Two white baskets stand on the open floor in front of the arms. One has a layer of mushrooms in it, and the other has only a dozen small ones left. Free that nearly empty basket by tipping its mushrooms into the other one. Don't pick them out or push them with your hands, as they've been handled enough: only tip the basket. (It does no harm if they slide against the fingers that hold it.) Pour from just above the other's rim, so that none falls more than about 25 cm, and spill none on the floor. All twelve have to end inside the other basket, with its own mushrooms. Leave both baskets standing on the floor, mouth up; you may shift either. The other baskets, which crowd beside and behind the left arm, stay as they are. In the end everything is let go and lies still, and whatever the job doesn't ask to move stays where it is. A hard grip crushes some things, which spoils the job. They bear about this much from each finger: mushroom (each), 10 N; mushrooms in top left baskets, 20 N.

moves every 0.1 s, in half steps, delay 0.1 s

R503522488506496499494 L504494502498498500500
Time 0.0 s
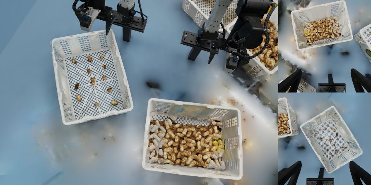C572 R468701374486587453405501530094 L591701341488588454404502528094

R508546475510492501494 L508490503496496498500
R515568463516490503491 L510486503494496499500
R518578454516488505494 L514482505492494499500
R512568455513490507500 L517478507492494499500
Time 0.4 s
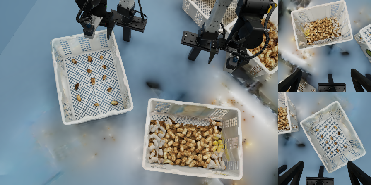C572 R471711371491591460403500523083 L591701341488588454404502528094

R513568461511492509494 L517474509490494497500
R515568463511492509494 L517470511488494497500
R519574464513490509500 L519466510486494497500
R521576468513490509493 L523464512486492495500
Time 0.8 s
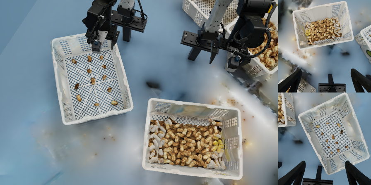C572 R475724366491594468401496516078 L593700341489587453403502526094

R524578472513490511493 L523462512486492495500
R526578476513490511500 L521460510486492495500
R528578479513490513494 L523458512484490495500
R529580485513490513494 L525456514483490493500
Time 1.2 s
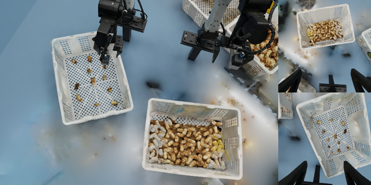C572 R480737363491597476401492507069 L595698342491586450403504523094

R529580491513490515500 L526456518483490493500
R528580497513490515494 L526456518483490493500
R528578501512490517494 L526456518483490493500
R529580505512488517500 L526458518483490493500
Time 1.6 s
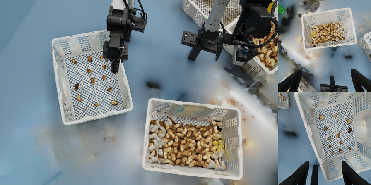C572 R486751364487598483401487498061 L597695343495584445402506519094

R529578511512488517500 L526458520483490493500
R528578516512488517500 L526458520483490493500
R524572518512488517500 L524458518485490493500
R515550513507492515500 L520462516488492495500
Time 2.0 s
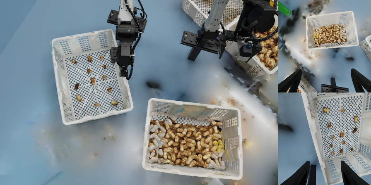C572 R492764367483598489403481487061 L600692345498581441402508515094

R509540513505494514500 L518466516488492495500
R507534515505494514500 L518470518490492495500
R508536519507494513500 L516470519490492495500
R506532522507494513500 L516472517490492495500
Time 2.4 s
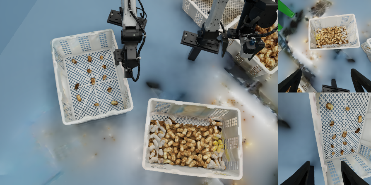C572 R495770369479597491404477481061 L601690345500579439401510513094

R504526518507496511500 L516474517491494495500
R501520516505498510500 L516474517492494497500
R501520514505498510500 L513474515492494497500
R500520518507498509500 L511474515492494497500
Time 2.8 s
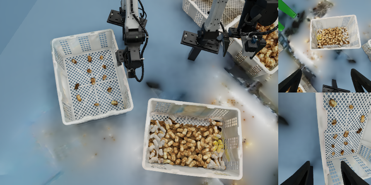C572 R496773371477597491406475478061 L602689346501579438401510511094

R502520518507498509500 L510474517492496497500
R500518518507498509500 L510476517491496495500
R499514516507500509500 L510476517491496495500
R497508512505502508500 L510478517492496497500
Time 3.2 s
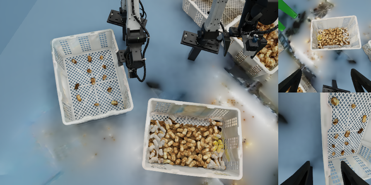C572 R497775372475597492406474476061 L602688346502578438401511511094

R495506510505502508500 L509480515494496497500
R495504510505502508500 L507480513494496497500
R495504512505502508500 L507482511494496497500
R495504512505502506500 L507484511496496496500
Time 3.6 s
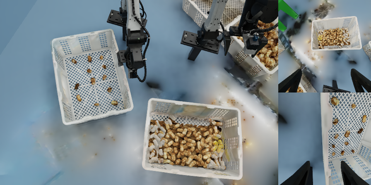C572 R497776372474596492407473477061 L603687346503577436401512510094

R495504512505500506500 L505488510
R497502508 L503496506
R499502506
R499500506 L500504502
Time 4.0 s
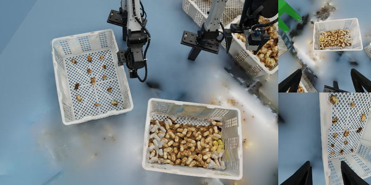C572 R497776372472596492407471476061 L604685348505576435401513509094

R499500506
R498500504
R498500504
R500498504
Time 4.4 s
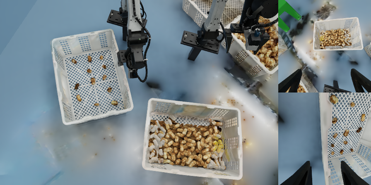C572 R497776372472596492407471476061 L604685348505576435401514509094

R498498504
R498500504
R500498502
R500498502
hold
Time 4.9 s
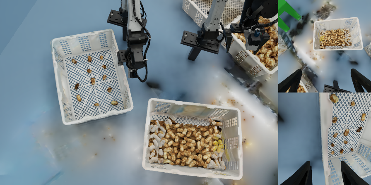C572 R496776373472596493407471476061 L604685348505576435401514509094

hold
hold
hold
R492528497
R483550493
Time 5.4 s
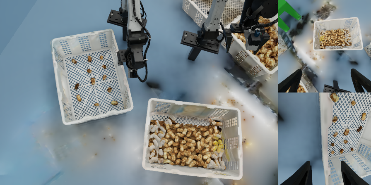C572 R496776373472596494407471476061 L604685348505576435401513508094

R483554493
R482552484
R488544473490498497500
R487542471490498497500
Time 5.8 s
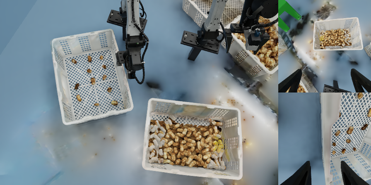C572 R494784375471596497407471476061 L604685348505576435401513508094

R490540475492498497500
R492530477492498497500
R494526476492498497500
R494524480492498499500
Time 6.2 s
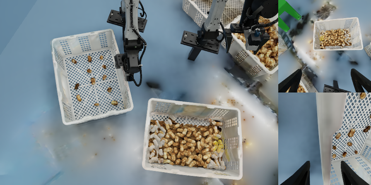C572 R493789374471596496407471476061 L604685348505576435401513508094

R494526482494498499500
R493526487494500499500
R493524485494500499500
R493520485494500499500
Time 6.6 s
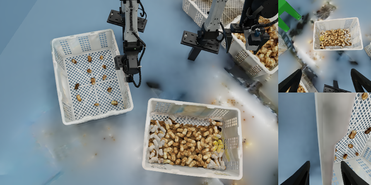C572 R492792374471596496407471476061 L604685348505576435401513508094

R495514484494498499500
R495510486494498499500
R497508488
R497508490
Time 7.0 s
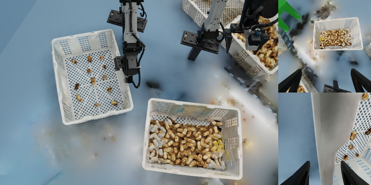C572 R492793373472596495407471476061 L604685348505576435401513508094

R497506490496500498460
R497506492496500498460
R497504494498500498460
R500504496500500498478
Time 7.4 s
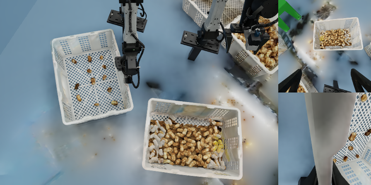C572 R490793372470595493408470476010 L604685348505576435401513508094

R506504499500500496490
R506504501500500496490
R506504501502500496490
R506504503
R506504503
R506504503
R504504504
R504504504
R506504503
R506504501
R506504501
R504490496494502499490
R501478490488504501490
R498456480478504506490
R497436470469506509490
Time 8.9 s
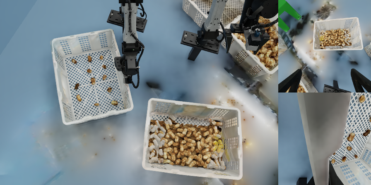C572 R490793372471595493408470475010 L604685348505576436401513508094

R492404451455510512490
R488376429441514517490
R486348409432514520490
R481370419442512523490
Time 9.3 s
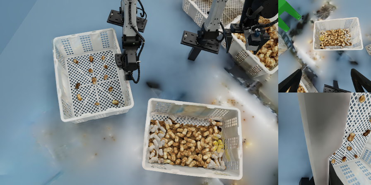C572 R493785370474595481406470482010 L604685348505576436401513508094

R475360418442514527490
R474348416444514529490
R473360422448514529490
R469370422450512529490
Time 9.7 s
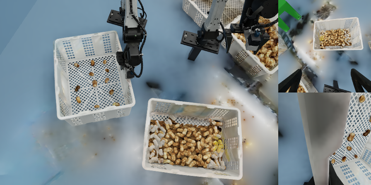C572 R494776367474592472406469486010 L604685348505576436401513508094

R472348408444512529490
R470362416448512529490
R471368420450512527490
R478340414444512525490
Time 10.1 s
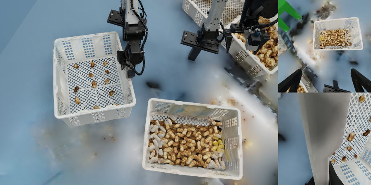C572 R495771363473591467406468488010 L604685348505576436401513508094

R477350422448512525490
R477358424450512525490
R472374430452512526490
R479348426450512525490
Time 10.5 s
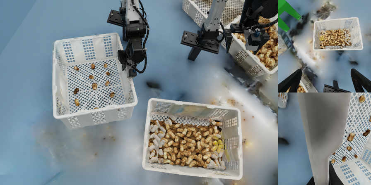C572 R496766361474589463406468490010 L604685348505576436401513508094

R478352430450512525490
R475354428450512523490
R472368430450512525490
R483340427448510521490
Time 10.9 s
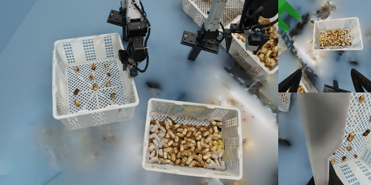C572 R497762359474589461406468490010 L604685348505576436401513508094

R482344431450510521490
R480350432450510521490
R476364436450512521490
R488338433447510519490
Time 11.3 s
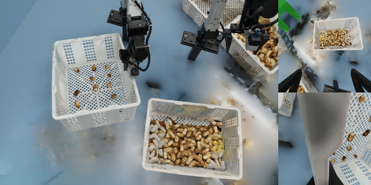C572 R499757357475588459406469490010 L604685348505576436401513508094

R486342435449510519490
R484348433447510519490
R478362438447510519490
R492336436447510515490
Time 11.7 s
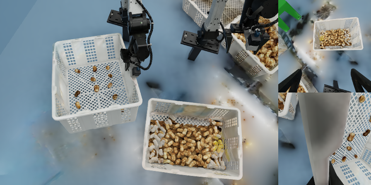C572 R500753355476587458405469490010 L604685348505576436401513508094

R490340437447510517490
R488344437447510517490
R483362441447510517490
R493336440447510513490
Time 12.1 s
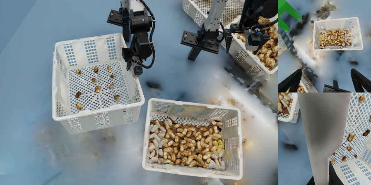C572 R502748354477587456405470490010 L604685348505576436401513508094

R491338441447510513490
R491342441447510513490
R485362443449510515490
R499338444447510511490
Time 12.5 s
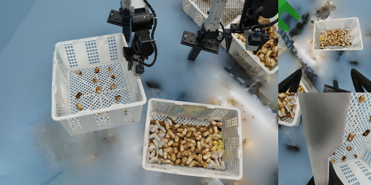C572 R504743352478586454405471491010 L604685348505576436401513508094

R497342446449510511490
R495346442447510511490
R485368445449510513490
R497344446449510509490
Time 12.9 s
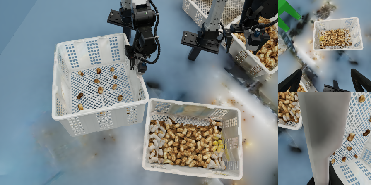C572 R506738350479585452404472491010 L604685348505576436401513508094

R497346446449510509490
R495350446449508509490
R508334437444508505490
R501350446448508507490
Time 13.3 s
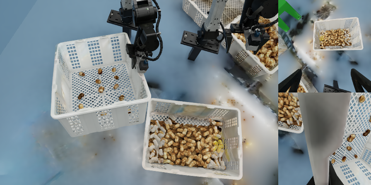C572 R508732349481584449404473493010 L604685348505576436401513508094

R499358448448508507490
R511336443444506503490
R505348447446508503490
R503352447446508503490
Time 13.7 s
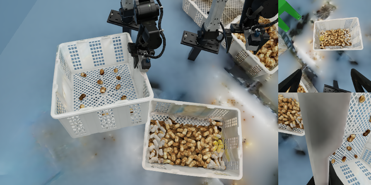C572 R511725347483583447403476493010 L604685348505576436401513508094

R513330441438508500490
R507344445442510499490
R503348447442510501490
R513326443436508498490
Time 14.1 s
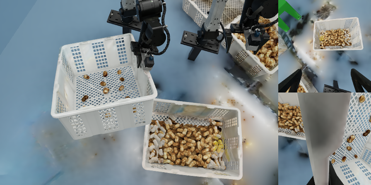C572 R514720345485580442403478494010 L604685348505576436401513508094

R507338447440510499490
R503342449442510499490
R496358456444510503490
R506334451437510496490
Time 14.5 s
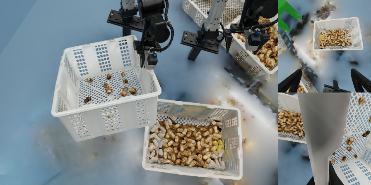C572 R516715343488578439402481495010 L604685348505576436401513508094

R506338451439510495490
R504340453440510497490
R496354460444510501490
R510328453437510494490
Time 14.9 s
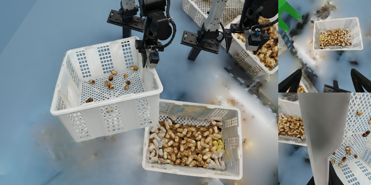C572 R518711341489576436401483496010 L604685348505576436401513508094

R508330453437510494490
R504334455437510496490
R495350464442510499490
R510324457437512488490
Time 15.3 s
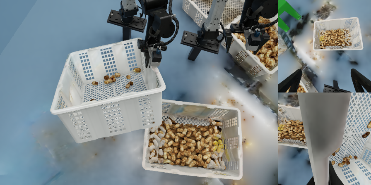C572 R521707339491574434401486497010 L604685348505576436401513508094

R508324457437512488490
R506328459439510489490
R497348470443508495490
R513324463438510485490
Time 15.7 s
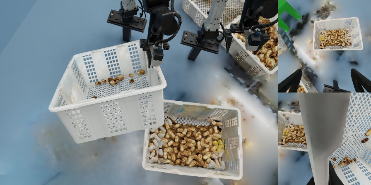C572 R523702337493572431400491500010 L604685348505576436401513508094

R513328463438510485490
R511332465439508487490
R502346474443506493490
R494356476445508495490
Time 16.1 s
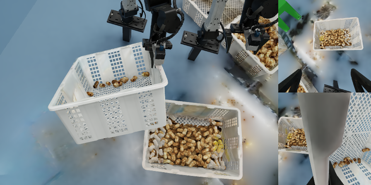C572 R525699336496570429400495501010 L604685348505576436401513508094

R492356477446508497490
R492356477446508497490
R509334469444508481490
R507348469448510483490
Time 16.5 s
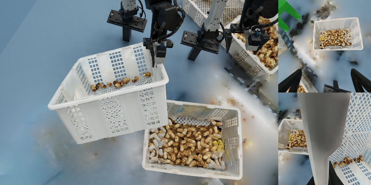C572 R527693335498566425400497501010 L604685348505576436401513508094

R521350464453510470490
R532388457466510461490
R544412452478508452490
R554436449487502445490
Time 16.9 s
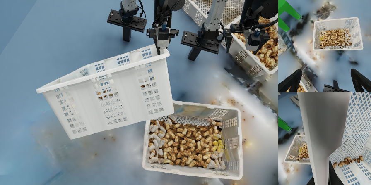C572 R529673331503552415401513505010 L604685348505576436401513508094

R562448454495496440490
R566458450497492440490
R560462448495492442490
R548466452492494451490
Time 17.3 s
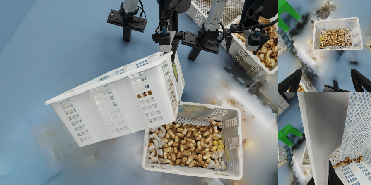C572 R538671326515553417407536506010 L604685348505576436401513508094

R538466454490494457490
R528460455487496463490
R522454456483496467490
R520450456479496470490
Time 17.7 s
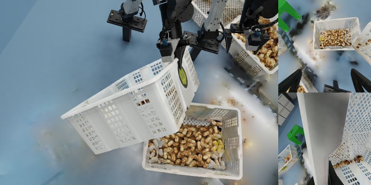C572 R542674322523555420412547507010 L604685348505576436401513508094

R519448460479496472490
R520444458477496470490
R522442456475496470490
R522442456475496470490
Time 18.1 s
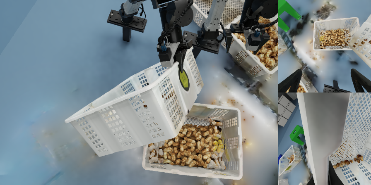C572 R543675320525556421414551509010 L604685348505576436401513508094

R522438456473496472490
R520436458472496476490
R517432460470496479490
R513428465470496479490
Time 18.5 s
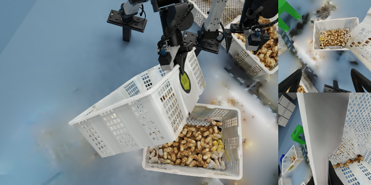C572 R544677319527557422416553510010 L604685348505576436401513508094

R513426467470496479490
R513426467470496479490
R513432469470496481490
R516440472472496484490
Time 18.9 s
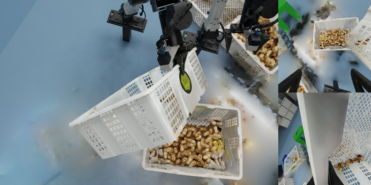C572 R544674318529554421418557508010 L604685348505576436401513508094

R514450477477496488490
R510458481481498492490
R507468483483500493490
R505474486488500495490
